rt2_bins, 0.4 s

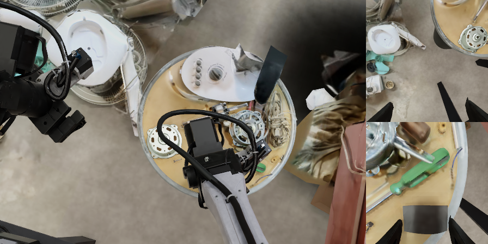R 276 -122 29, 14 -23 -96, -64 -77 9, 59. L 303 219 176, 25 -16 -96, -51 -86 1, 91. Camera 152 -61 887, 25 7 -97, 28 -96 0

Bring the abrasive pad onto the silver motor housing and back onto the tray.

0 140 176 152 129 126 127 101 128 128 128 128 128 128 1
